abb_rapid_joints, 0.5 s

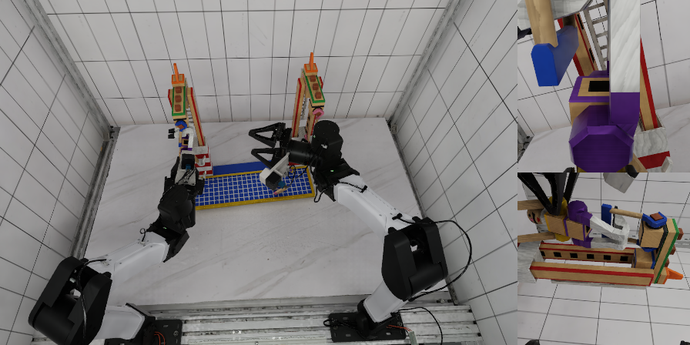R joints 21 95 72 21 -50 -95, 398 -12 319, 32 95 -4, -3 5 100, 81. L joints -29 81 37 43 -34 15, 406 187 237, 100 9 -3, 8 -96 -28, 26. Camera -99 -2 933, 55 -2 -83, -4 -100 0
T_ROB_R: MoveAbsJ [21.2,95.2,71.6,21.2,-50.3,-94.8], vmax, fine, tool0;
T_ROB_R: g_MoveTo 81.4;
T_ROB_L: MoveAbsJ [-28.5,81.3,36.6,43.3,-34.2,15.1], vmax, fine, tool0;
T_ROB_L: g_MoveTo 26.4;

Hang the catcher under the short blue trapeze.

T_ROB_R: g_MoveTo 81.5;
T_ROB_L: MoveAbsJ [-28.5,80.7,36.7,43.4,-34.1,15.0], vmax, fine, tool0;
T_ROB_L: g_MoveTo 0.0;
